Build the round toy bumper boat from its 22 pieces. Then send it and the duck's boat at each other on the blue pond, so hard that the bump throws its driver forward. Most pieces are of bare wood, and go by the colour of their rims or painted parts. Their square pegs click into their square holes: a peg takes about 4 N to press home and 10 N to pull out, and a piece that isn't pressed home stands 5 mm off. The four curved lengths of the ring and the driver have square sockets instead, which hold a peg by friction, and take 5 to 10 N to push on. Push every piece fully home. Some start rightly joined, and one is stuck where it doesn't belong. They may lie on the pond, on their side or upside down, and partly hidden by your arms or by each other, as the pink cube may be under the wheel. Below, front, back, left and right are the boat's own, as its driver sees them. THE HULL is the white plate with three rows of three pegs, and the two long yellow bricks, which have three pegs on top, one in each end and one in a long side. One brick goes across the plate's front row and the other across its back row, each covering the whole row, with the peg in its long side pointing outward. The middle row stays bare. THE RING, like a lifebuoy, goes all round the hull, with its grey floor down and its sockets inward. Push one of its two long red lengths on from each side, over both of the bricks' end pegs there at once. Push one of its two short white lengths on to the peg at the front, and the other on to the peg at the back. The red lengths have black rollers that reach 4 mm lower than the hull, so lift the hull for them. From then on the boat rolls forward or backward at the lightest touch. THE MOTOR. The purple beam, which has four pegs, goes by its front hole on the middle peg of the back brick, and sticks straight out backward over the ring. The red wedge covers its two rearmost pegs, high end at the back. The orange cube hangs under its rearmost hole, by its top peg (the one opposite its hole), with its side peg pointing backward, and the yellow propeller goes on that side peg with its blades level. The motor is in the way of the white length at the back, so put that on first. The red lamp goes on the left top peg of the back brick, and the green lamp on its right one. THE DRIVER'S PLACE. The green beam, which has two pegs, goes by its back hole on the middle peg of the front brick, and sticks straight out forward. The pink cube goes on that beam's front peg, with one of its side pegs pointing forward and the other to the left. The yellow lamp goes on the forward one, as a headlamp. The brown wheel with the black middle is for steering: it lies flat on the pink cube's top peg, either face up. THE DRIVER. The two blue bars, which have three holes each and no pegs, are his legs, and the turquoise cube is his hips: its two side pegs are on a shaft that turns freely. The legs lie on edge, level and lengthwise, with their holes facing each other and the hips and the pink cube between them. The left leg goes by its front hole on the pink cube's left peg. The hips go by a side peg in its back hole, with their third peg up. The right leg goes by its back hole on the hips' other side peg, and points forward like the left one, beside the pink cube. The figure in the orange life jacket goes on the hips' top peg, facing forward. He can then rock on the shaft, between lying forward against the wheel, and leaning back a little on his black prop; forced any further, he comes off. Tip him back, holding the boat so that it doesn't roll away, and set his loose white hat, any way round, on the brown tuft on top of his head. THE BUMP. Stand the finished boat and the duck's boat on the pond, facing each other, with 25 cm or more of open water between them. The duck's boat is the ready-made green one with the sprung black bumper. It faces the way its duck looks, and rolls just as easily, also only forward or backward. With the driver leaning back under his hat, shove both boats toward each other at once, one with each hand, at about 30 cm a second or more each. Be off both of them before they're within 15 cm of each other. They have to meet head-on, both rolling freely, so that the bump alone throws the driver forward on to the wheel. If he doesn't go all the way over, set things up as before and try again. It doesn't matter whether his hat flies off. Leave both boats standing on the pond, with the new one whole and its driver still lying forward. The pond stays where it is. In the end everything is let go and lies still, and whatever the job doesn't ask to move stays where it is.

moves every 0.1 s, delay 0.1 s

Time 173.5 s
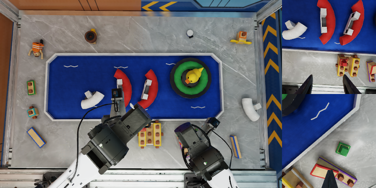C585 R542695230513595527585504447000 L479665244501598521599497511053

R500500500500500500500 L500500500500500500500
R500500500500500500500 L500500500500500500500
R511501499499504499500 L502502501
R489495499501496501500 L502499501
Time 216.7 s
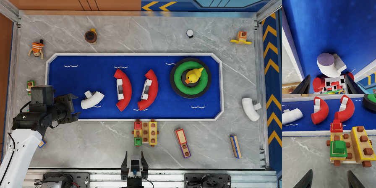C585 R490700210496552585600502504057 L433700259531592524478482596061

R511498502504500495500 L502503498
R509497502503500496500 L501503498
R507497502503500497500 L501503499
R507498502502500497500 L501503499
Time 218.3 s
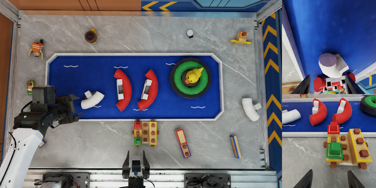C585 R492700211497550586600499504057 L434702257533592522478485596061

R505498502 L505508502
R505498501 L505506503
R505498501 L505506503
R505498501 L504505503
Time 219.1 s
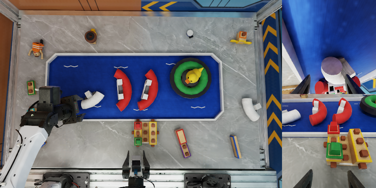C585 R492700211497550586600499504057 L436705257534592521479486597061

R505498501 L498496505
R505499501 L498496505
R504499501 L498496505
R504499501 L498496505
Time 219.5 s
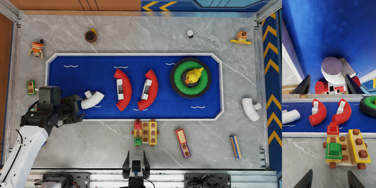C585 R492700211498550587600498504057 L437705258534592521479486597061

R504499501 L498496505
R504499501 L498496504
R504499501 L499498502
R504499501
R503500501
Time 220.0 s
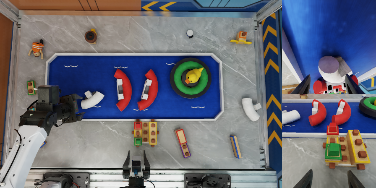C585 R493700211498549587600497504057 L436704259534591522478485596061

R502500500
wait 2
R502501506500501501500 L502506500
R503503512 L505513501500500501500
R501506514 L506518502
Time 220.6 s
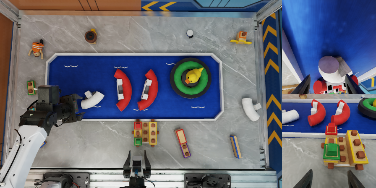C585 R494700212499549587600496504057 L436705259534591522479485596061

R498506516 L506521501
R494508515498499503500 L505520500
R493510514498499502500 L504518501
R492508510498499502500 L503513500
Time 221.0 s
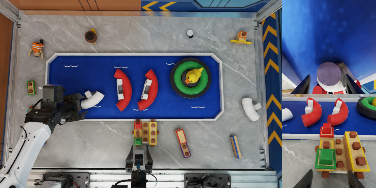C585 R496704217501549587600494502057 L438710260534591522479485597061

R492508509498498502500 L501507500
R493510508498498502500 L500502499
R495511508 L500501498
R494509508498498501500 L500501498
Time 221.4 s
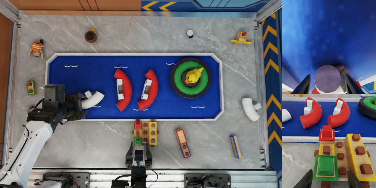C585 R495705220501549587600495502057 L438711260534591522479484597061

R493509507498498501500
R494510507498498501500
R493506504498499502500
R492503501498498502500
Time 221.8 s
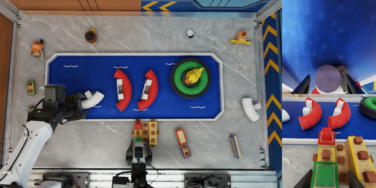C585 R495706222500548587600495502057 L438711260534591522479485597061

R491502499498498502500
R492502499498499502500
R492502499498499502500
R492502499498499502500
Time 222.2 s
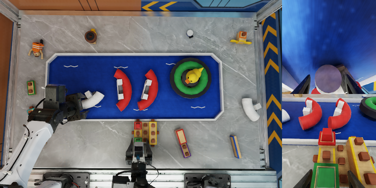C585 R495706223500548588600495503057 L438711260534592522478485596061

R492502499498499503500
R492502499498499503500
R492502499498499503500
R492502499498499503500
R492502499498499502500
R493502499
R493502499
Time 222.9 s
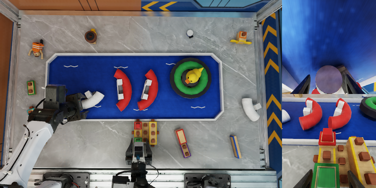C585 R495706223500548588600495503057 L438711260533592522478485596061

R493502499
R493502499
R493502499
R493502499
R494503499
R496503499
R498503499
R499503500
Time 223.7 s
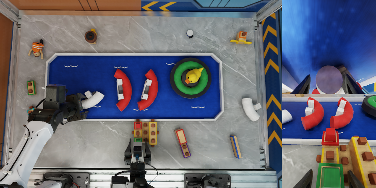C585 R494706222499549587600497503057 L438711260533592522478485596061

R499503500
R499503500
R499503500
R500502500
hold
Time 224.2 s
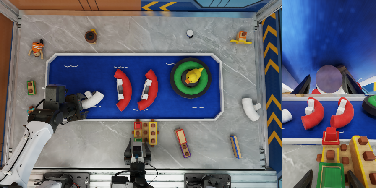C585 R493706222499550587600496504057 L438711260533592522478485596061

hold
hold
R499501500500500501460 L500500500501500499460
R499501500500500501460 L500500500501500499460
R500501500500500500462 L500500500500500499460
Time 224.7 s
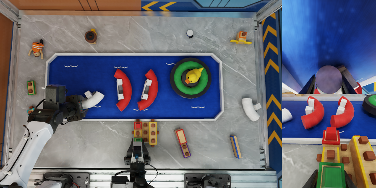C585 R493706222498550587600497504031 L438711260533592522478485596040

R500501500500500500470 L499500502500500500460
R500501500500500500470 L499500501500500500460
R500501500500500500470 L499500502500500500460
L499500502
L499500502
L499500502
L499499502
L499499502
L500500502
L500500502
L500500502
L499500502
L499500502
L500500502
L500500502
L500500502
L500500502
L500500502
L499500502
L499500502
L500500502
L500499502
hold
L500500502
L500500502
L500500502
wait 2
R499491499 L504488501501502500490
R499481499 L508477501502504499490
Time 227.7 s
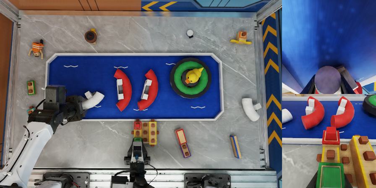C585 R493706222498549587600497504031 L438711260534592522479484596040

R499471500498500500490 L516465499503514499490
R500461501497499500490 L525457495505523500490
R502450512492496500490 L536456489506536500490
R506441523488493499490 L543461483506544500490
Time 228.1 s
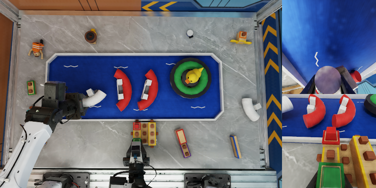C585 R492704222498554584600496505031 L443702262535591522492479597040

R505438536485485500490 L545466476506550499490
R503439542485475500490 L545470473507552499490
R504440552497466501490 L544476470508553498490
R503439562509460504490 L543482469509554497490
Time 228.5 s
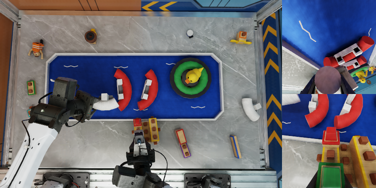C585 R495694227487576564598501519031 L457689258543589513538469587040

R501443562523457507490 L541489469509552496490
R495452541526451507490 L539493470509550495490
R486458526529454507490 L533496476507542495490
R481456522532460509490 L529498483506535495490
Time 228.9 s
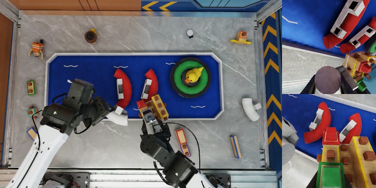C585 R503688245465571561587500549031 L470685249548588499574460554040

R474460515528471510490 L522499493503522496490
R470466509523480509490 L517500499501512497490
R473461508518488510490 L510500501500505498490
R479461508514493511490 L504499501
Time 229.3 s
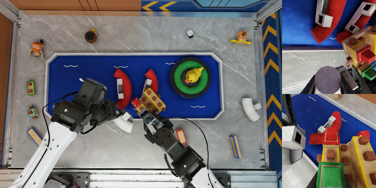C585 R501688248449563559571492570031 L476684247549587493583456535040

R485464507511496510490 L502500500
R488465507510498510490 L502500499
R489466507510498510490 L503500499
R489466507510498510490 L503501498
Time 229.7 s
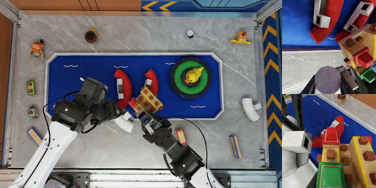C585 R499687248447561559569491572031 L476684248549587493583455533040

R489467507510499510490 L503501498
R490468506509499509490 L502501498
R490468506509499509490 L502501499
R491469506509499509490 L502501498
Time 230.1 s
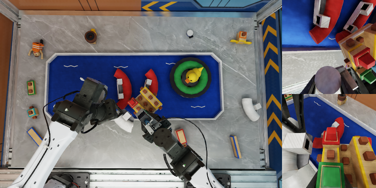C585 R499686248446560559569491572031 L476684248549587493583455533040

R491469506509499509490 L503501498
R491469506509499509490 L503501498
R491469506509499509490 L503501498
R491469506509499509490 L503501498
R491470505508499508490 L503501498
R493474504507499507490 L502501499
R494479503505499506490 L502501499
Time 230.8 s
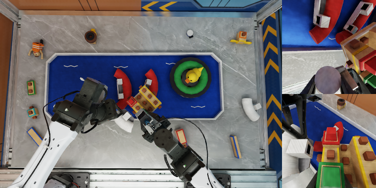C585 R498683249444555561569491572031 L476684248549587493583456533040

R495484502504499504490 L502501499
R496486502503499503490 L503500498
R496487502503500503490 L503500498
R496487502503500503490 L502500499
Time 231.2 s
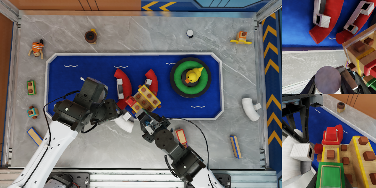C585 R497682249443555561569491572031 L476684248549587492583455533040

R496487502503500503490
R496487502503500503490
R496487502503500503490
R496487502503500503490
R497487502503500503490
R497488502503500503490
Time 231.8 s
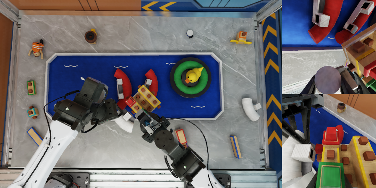C585 R497681249442554561568491572031 L477684247550586492583455533040

R498490502502500503490
R498492502
R499494502
R499495502
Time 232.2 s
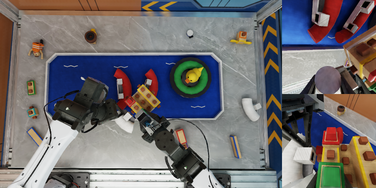C585 R497680250441552562568491572031 L477684247550586491583455533040

R499495502
R499495502 L500501502500501499490
R499495502 L499502503498503499490
R499495502 L500503504497504498490
R499495502 L499504504497504498490
R499495502 L498502501499502499490
R499495501 L499500498
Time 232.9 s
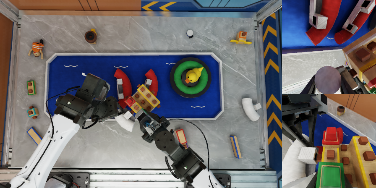C585 R497680250441552562568491572031 L477685249551585487583454531040

R499496501 L499499498
R500496501 L499499498
R500497501 L499499498
R500497501 L499499498
R500497501 L499499498
R500498501 L499499498
R500498501 L499499498
R500498501 L499499498
R500498501
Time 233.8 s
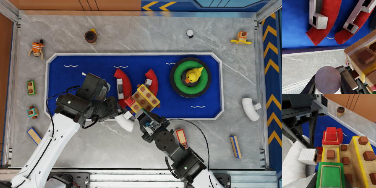C585 R497679250441552562569491572031 L477685249551585487583454531040

R499498501
R499498501 L500498500
R499498501 L500497500
L500498501
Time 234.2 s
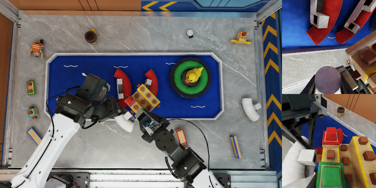C585 R496679250441551562569491572031 L477686248551585487584455531040

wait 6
R500500499 L502499502
R499501499 L505499504501500501490
R499501498 L506499506
L507499507
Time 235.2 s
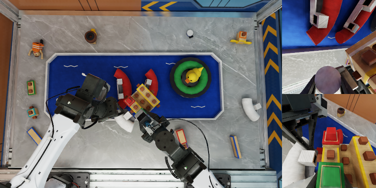C585 R496679250441551562568491572031 L477685248551585487583454531040

R499501498499499500490 L506500507
R499501498 L507502507
R499501498 L509502508500499500490
R499501497 L509502509501499499490
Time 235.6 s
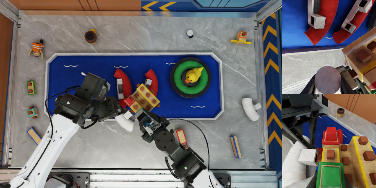C585 R496678250441551563569491572031 L478684249552585488583454530040

R499502497 L507504508
R499503497 L505504507
R499503497 L505504507
R499502497 L505504507
R499503497 L505504507
R499503497 L505504507
R499503496 L505504507
R498503496 L504504506
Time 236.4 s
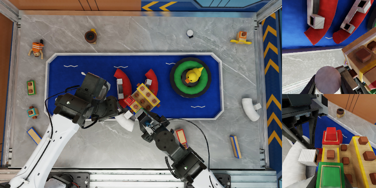C585 R496678250441550563569491572031 L478683249552585488583453530040

R498503496 L504504505
R497503495498497500490 L503504504
R496503494498497500490 L502503503
R496503494498497500490 L501503503
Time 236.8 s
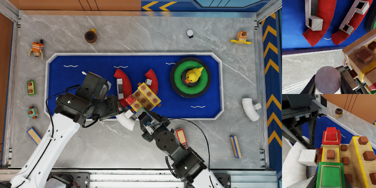C585 R497678251442550564570490571031 L478684250553584489583452530040

R496503494498497500490 L501503502
R496503494498497500490 L501503502
R496503494498497500490 L501503502
R496503493498497500490 L501503503
R496503494498497500490 L501503502
R496503494498497500490 L501503502
R496503494498497500490 L501502502
R496503494498497500490 L501502503
R496503494498497500490 L501502503
R496502494498497500490 L501502502
R496502494498497500490 L501502503
R496502495499497500490 L501502503
R496502494499497500490 L501502503
R496502495499497500490 L501502503
R496502495499497500490 L501502503
R493499493499496502490 L502502505
R490497492499495503490 L502501508503499500490
R487494490499493504490 L503500511504499500490
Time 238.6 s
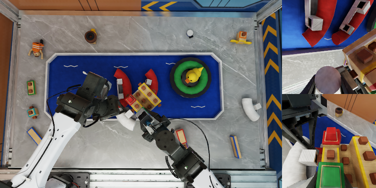C585 R497678251442551563569491571031 L479685250552584488583453531040

R485492490500493505490 L503498512505499499490
R485488491501493506490 L502499513505499500490
R483485491502492507490 L501501514506499501490
R481481491502492508490 L500503515506499501490
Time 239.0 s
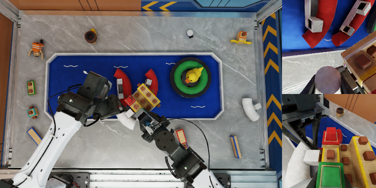C585 R496679250441551562568492572031 L479685251553584488582452531040

R483481493503493508490 L498503514505499502490
R482477493504493509490 L497506514505499503490
R481473494505493510490 L495508515505498504490
R480469495506492511490 L495509515505498505490
R479465495507492512490 L494510516505498506490
R480467495506492512490 L496509515505498505490
R480469495506492511490 L497508516505498505490
R482472495505493510490 L498506515505499504490
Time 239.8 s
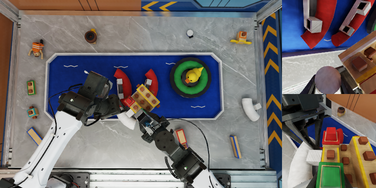C585 R496679250441552562568492572031 L479686251553584488582453531040

R484476496505494509490 L499504515505499503490
R485479496504494508490 L499502514505499502490
R487482497503495507490 L500501513505500502490
R489486497503496506490 L502499512505500501490
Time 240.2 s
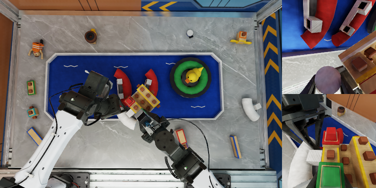C585 R496679250441552562569491572031 L480686251553584487583453531040

R490489497502496504490 L502498512505500500490
R490490497502496504490 L502498512505500500490
R492493497501497503490 L504497513505500500490
R493497496500497502490 L506495513505500499490
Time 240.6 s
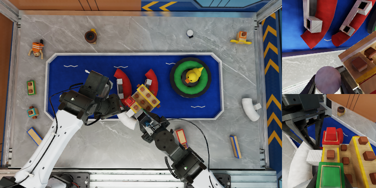C585 R496679250441552562569491572031 L480686251552584487583453531040

R495500496499497501490 L508493513505501498490
R491501492498495502490 L509492515506500497490
R488501488498493503490 L511490517508500496490
R485501485497491503490 L512489520509500495490
